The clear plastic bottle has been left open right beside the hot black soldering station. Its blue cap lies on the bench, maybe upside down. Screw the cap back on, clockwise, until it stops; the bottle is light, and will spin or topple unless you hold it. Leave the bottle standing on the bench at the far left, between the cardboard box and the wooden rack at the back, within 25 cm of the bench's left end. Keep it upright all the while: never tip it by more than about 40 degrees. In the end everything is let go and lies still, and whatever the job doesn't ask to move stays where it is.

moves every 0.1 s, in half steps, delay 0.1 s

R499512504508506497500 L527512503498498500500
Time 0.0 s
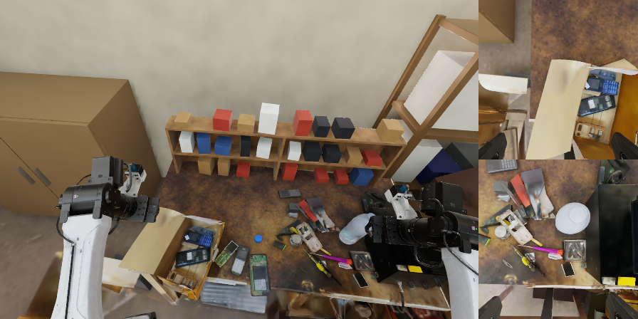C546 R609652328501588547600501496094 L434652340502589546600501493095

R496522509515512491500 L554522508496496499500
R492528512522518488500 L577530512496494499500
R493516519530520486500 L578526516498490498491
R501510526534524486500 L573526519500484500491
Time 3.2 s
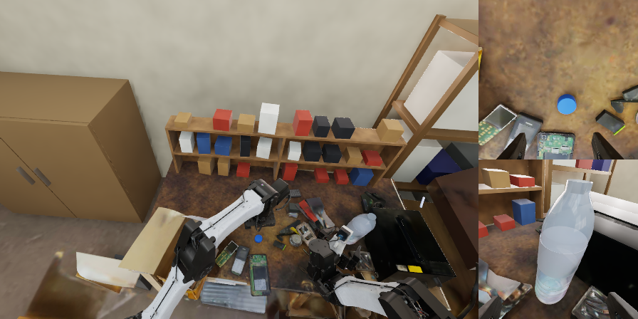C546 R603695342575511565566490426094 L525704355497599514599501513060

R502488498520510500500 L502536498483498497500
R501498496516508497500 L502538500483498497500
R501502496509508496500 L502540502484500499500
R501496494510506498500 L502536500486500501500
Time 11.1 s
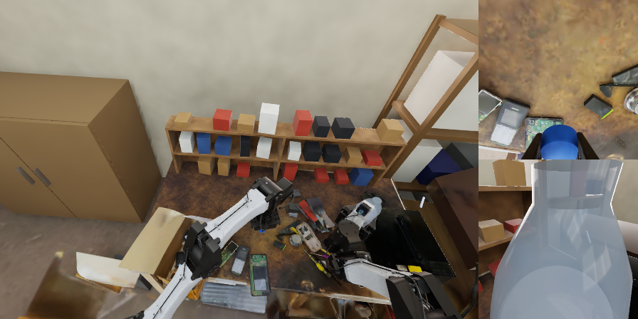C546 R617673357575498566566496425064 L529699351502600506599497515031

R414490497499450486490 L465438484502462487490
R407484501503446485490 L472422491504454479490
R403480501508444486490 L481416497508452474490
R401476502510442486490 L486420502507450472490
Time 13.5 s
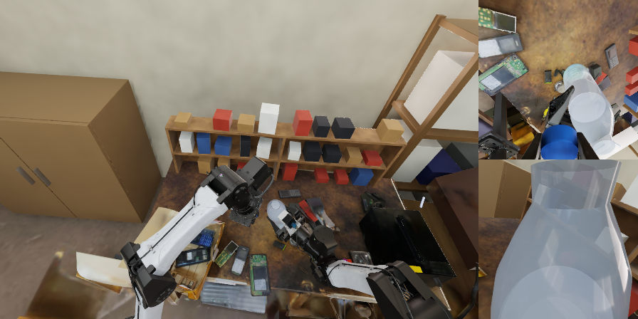C546 R535681359434503575568459561064 L517659342529592526539463585031

R447500489511492502490 L495490515506498497490
R456492492513496506490 L494492513506498497490
R464486494513498506490 L496490513506498497490
R473482499514502508490 L496490513506498497490
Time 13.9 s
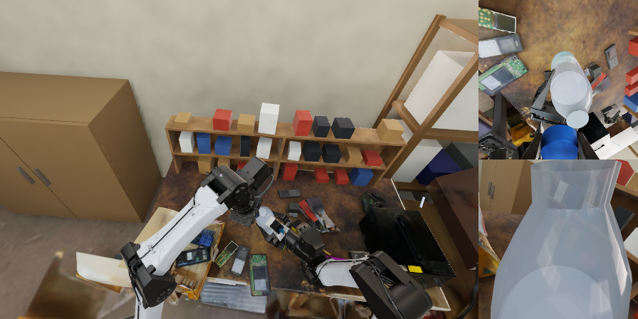C546 R526688356428506570562459567064 L517659342529592526539463585031

R478478500512502508490 L496490513506498497490
R480476500512502508490 L496490513506498497490
R482476499511502506490 L496490513506498497490
R482478499511502506490 L496490513506498497490
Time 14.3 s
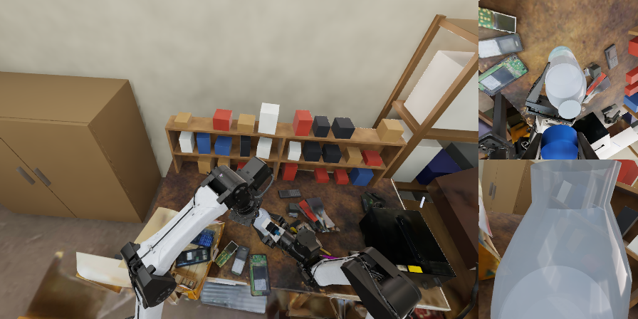C546 R524690356428505570562458567064 L517659342529592527539463585031

R479482498509502506490 L496492511
R484480499509502506490 L497492509
R489476498509502506490 L497494505
R494472499509502506490 L496496503
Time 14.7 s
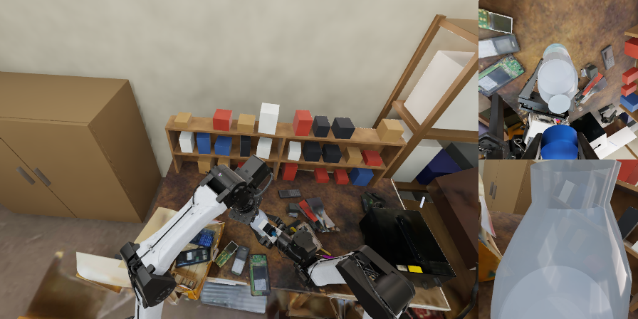C546 R522691356428505570561458567064 L517659344530591528538462584031

R494470499509502506490 L496496501
R494472499509502506490 L496496501
R494472499509502506490 L496496501
R494472499509502506490 L496496501
R494472499509502506490 L496496501
R494472499509502506490 L496496501
R494476499507500507490 L496496501
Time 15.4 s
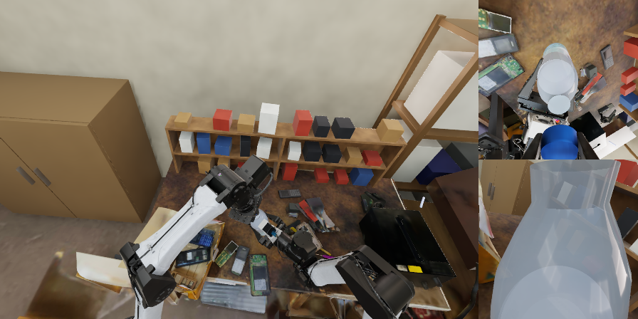C546 R522690356429504570562457565064 L517658344530591528537462584031

R496480499507500505490 L496496501
R496482499505500505490 L496496501
R496484499505500505490 L496498501
R496486499505500503490 L498498500
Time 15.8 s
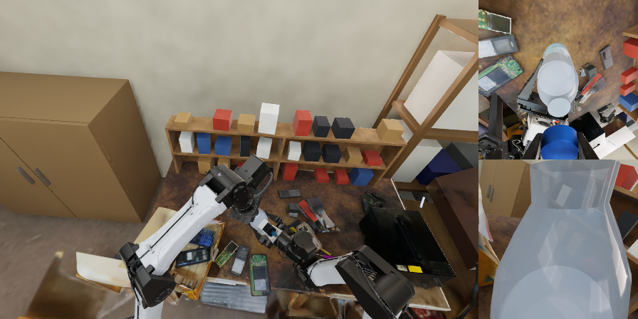C546 R522689356429503570563457565064 L517658344530591529537461584031

R496486499
R496486499
R496484499
R496486499
R496486499
R495486497
R495486497
R496488499
R498488498
R498486498
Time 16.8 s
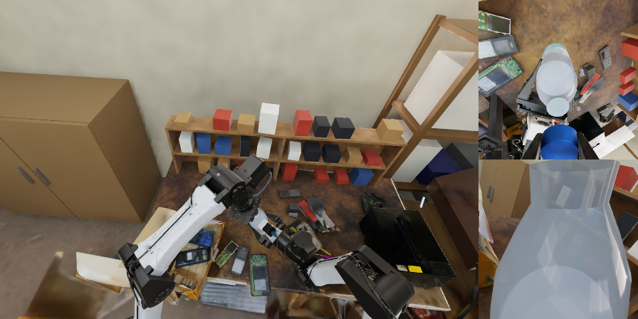C546 R521689356429502570563457565063 L517658344530591529537461584031

R498488498
R498488498
R498488498
R498488498
R498488498 L507518505500500498506
R498488498 L512534508501500496500
R498490498 L516542511
R500492500 L521530516506500491500
R500494500 L526516520508502486500
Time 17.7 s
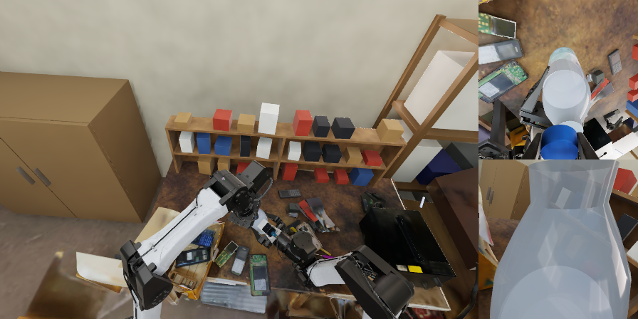C546 R521689356429502571563457564063 L518666345529592528538463585031

R500488500 L522520518504502489500
R500488498 L518530519498504490500
R500488498 L516534520494504491500
R498488498 L511526514495504493500
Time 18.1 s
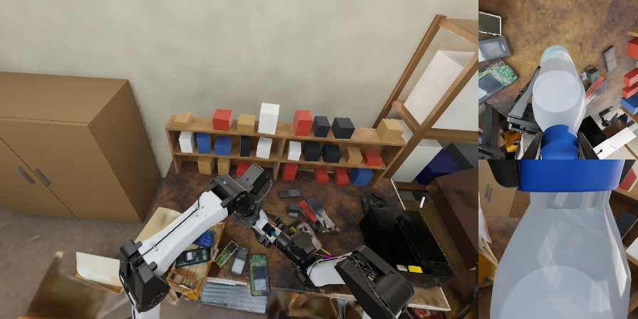C546 R522690357431504572564457564063 L520669347533590529537459584031

R497480496505496505490 L510518510497502494500
R495476495507496507490 L510518508507524503500
R495474495507494507490 L510520510514546510500
R493472493509494506490 L509518506521566516500
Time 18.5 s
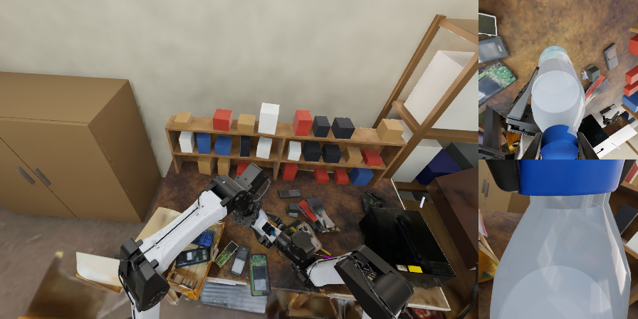C546 R522692357432506573565458564063 L520671348535589528544458579031

R492468491509492506490 L509516504526574520500
R492470491509492506490 L509516504528578521500
R492468491509492506490 L509514504529580523500
R492466491512492508490 L509512504531582523500
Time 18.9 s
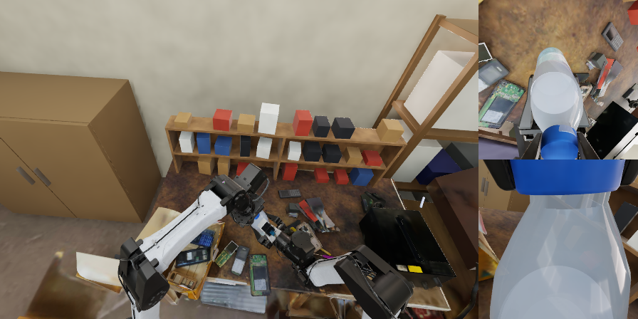C546 R522692357432506573565458564063 L520671349536589528569455557031

R492466491512492508490 L509512504531582523500
R492466491512492508490 L509514504531584525500
R492468491512492508490 L507514503531584525500
R492468491510492508490 L507514503531584525500
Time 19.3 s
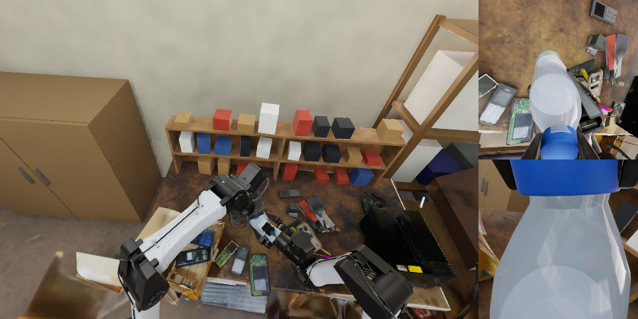C546 R522692358432506573565457563063 L520671349536589528589458520031

R492468491509492506490 L507514505531584525500
R492470491507492507490 L507514505533584526500
R490470490508492509490 L507514505533586526500
R490470490508492509490 L507514505536588528500
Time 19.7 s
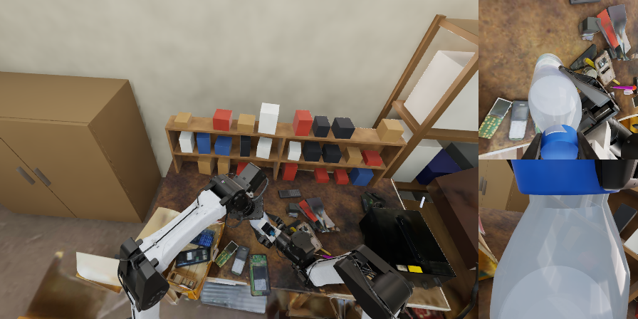C546 R523692358433505574565456562063 L520671349537589527593468481031

R490470488506490509490 L509514503536592528500
R487472486506488509490 L506514501536596530500
R483474483506486509490 L504516499539598534500
R480476481505482507490 L498504488540600542500
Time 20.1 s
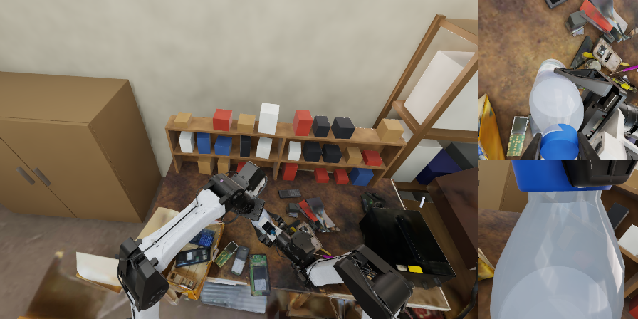C546 R524691359436504576568456559063 L521670350539588529584480449032

R478478480505480505490 L494490477543600547500
R475480476503480506490 L494492477534580543506
R478484478501480504490 L496500478522558533500
R480490481499482504490 L497506482510538523500
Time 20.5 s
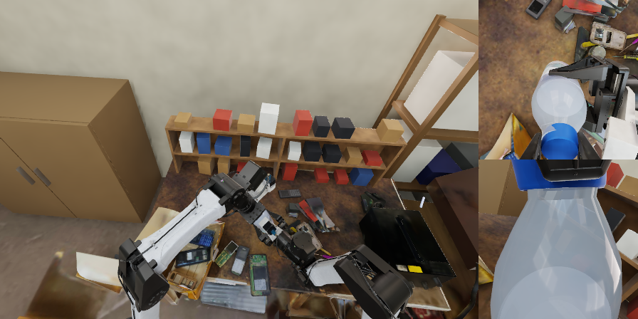C546 R524688359435500576568456558063 L520667350536588532562503421033

R482494481498484502490 L497510484505528517500
R483494483498484502490 L497510484502522514500
R485494484498486502490 L499510486502518512500
R485494484498486502490 L500510488500516510500
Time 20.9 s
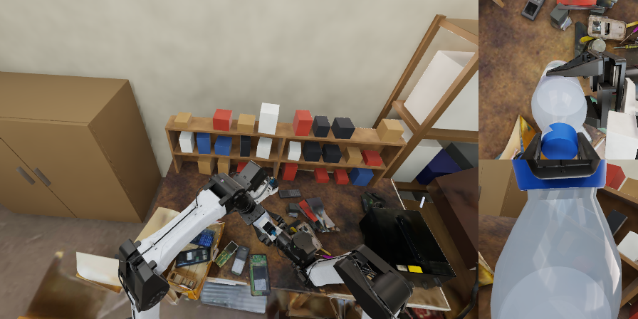C546 R523689358434501575567456560063 L520667349535588531556507417032

R485492484498486502490 L500510488500514510500
R485492484498488502490 L500508488499512508500
R485492486498488502490 L502508487499512508500
R487492486498488502490 L502508487499512508500
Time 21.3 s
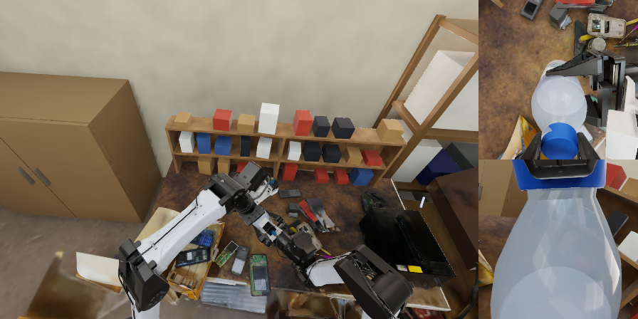C546 R523689358433501575567456560063 L520667349535588531555507417032

R487492486498488502490 L502508487499512508500
R487492486498488502490 L502508489499512508500
R487492486498488502490 L502508489499512508500
R487492486498488502490 L502508489499510508500
R488492488500490502490 L503508491499510506500
R490492490500492502490 L505508493501510506500
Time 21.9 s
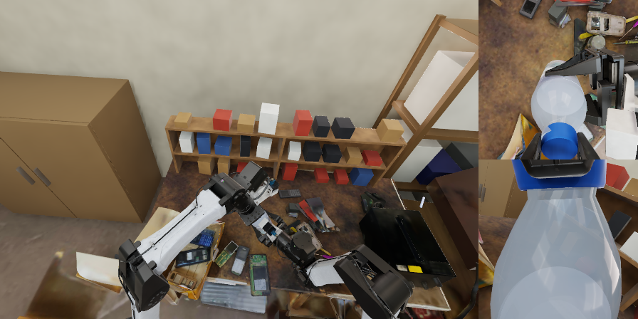C546 R522689358432501573566457562063 L520667349534589531554508416032

R492492491500494502490 L505508493501508504500
R492490491502494502490 L505508493501508504500
R493490493502494502490 L505508493501508504500
R493490493502494500490 L505508493501508504500
R493490493502494502490 L505508493501508504500
R493490493502494502490 L505508493501508504500
R493490493502494500490 L505508493501508504500
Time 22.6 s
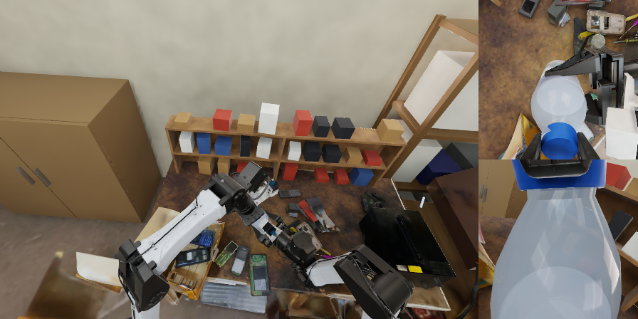C546 R522689358432501573566457562063 L519667349534589531553508416032

R493490493502494500490 L505508495499506504500
R493490493502494500490 L505506495498506502500
R493490493502494502490 L501506496516542511500
R495490493 L501504496534580518500
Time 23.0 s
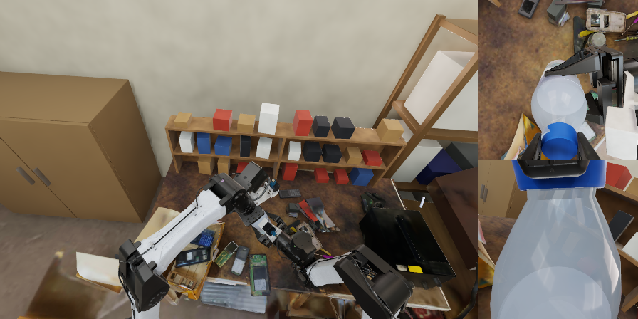C546 R522689357431501573565457562063 L519668348534589531551510414032

R495490493 L501504494546610532500
R495488493 L499500494552624541500
R498488498 L499500496555628547500
R497490496 L498500498558634550500
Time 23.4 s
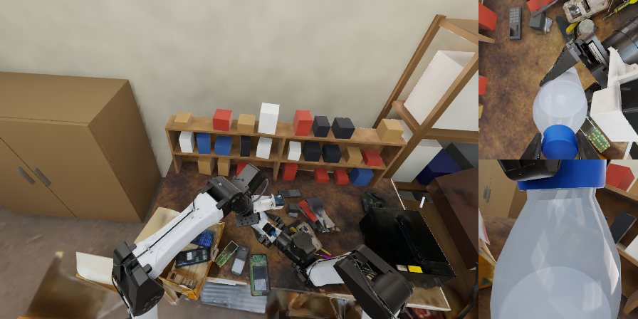C546 R521689357430501572564457563063 L520668347537587531497535406032

R497490496 L498498498560636552500
R500490498 L498496500560636550500
R497490496 L496494501546602538521
R497490496 L498490500529564523521
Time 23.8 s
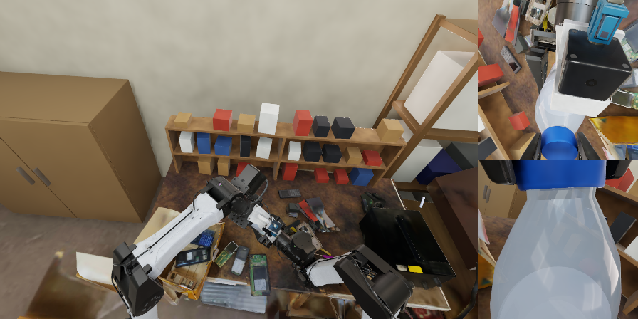C546 R521689357430501571564457564063 L519668347536588531441547434036

R502492502 L493472497514528508512
R507494505 L490454492504508497500
R510494508500508500490 L481442495493492483500
R510494508500508500490 L472438501484482470500
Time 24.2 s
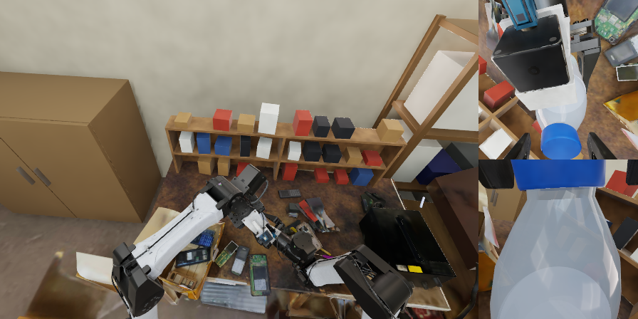C546 R520688355427500568561457566063 L518667346534589531424545454052

R510496510498508500490 L457452510465470453500
R510498510498510500490 L447458520454460437500
R508500519491496504490 L448474530438452418507
R503498528481482506490 L459490532430448405507
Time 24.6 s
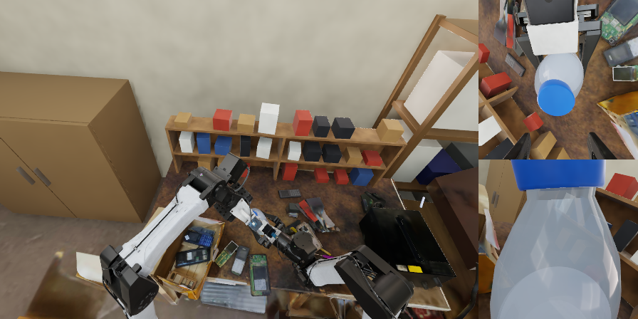C546 R519687355425499566560457567063 L506664351546586523441549436055

R500498535473470509490 L482494544426446396513
R505510538467466508490 L501488553425446392510
R499524529462460505490 L522478563429448387519
R492540524458456504490 L529474572431446387514
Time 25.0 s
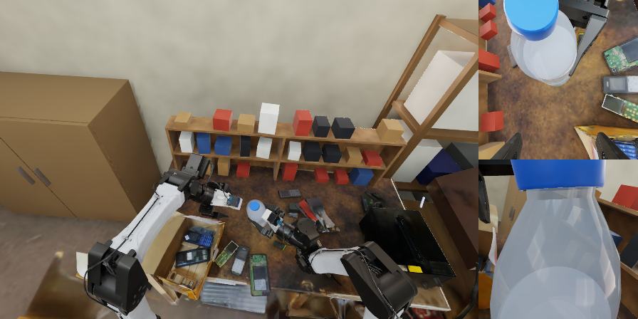C546 R518679360414496552549464579063 L499672358573567515485536408074

R490552522453454500490 L533478581429448387521
R492552524451456501490 L531476590429448387514
R494548523452456503490 L525456573451464411507
R496544523452456503490 L514446554468478435500
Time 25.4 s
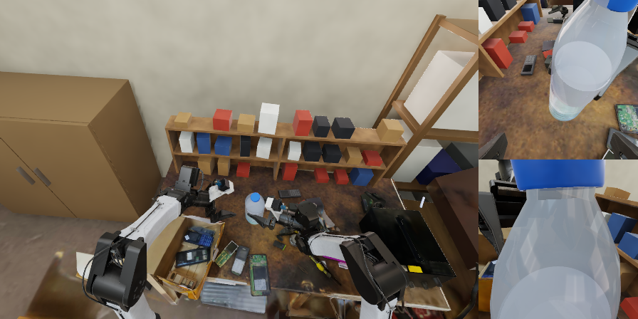C546 R516679363405498531531475592063 L503678366589541520518508402094

R496544525452456503490 L506440533484490454500
R498542525450456503490 L502438522495498470500
R499538527450458503490 L498456511494500481500
R499538527449458501490 L495470505493502485500
